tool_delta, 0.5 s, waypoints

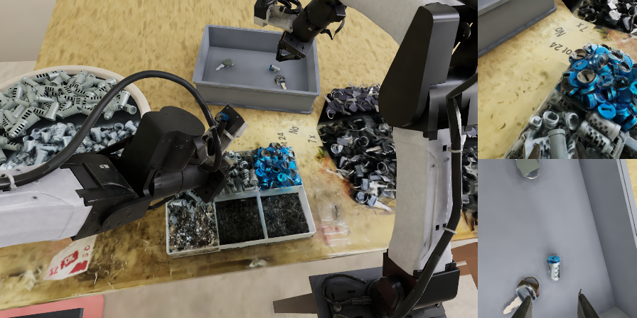R 132 436 558, -30 89 35, 36 -23 90, 33. L 2 436 244, 58 62 53, 67 -1 -74, 23. Camera 523, 5 87 50, 100 -6 0

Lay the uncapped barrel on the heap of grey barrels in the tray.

R488509537502501498501 L515496479501504500501
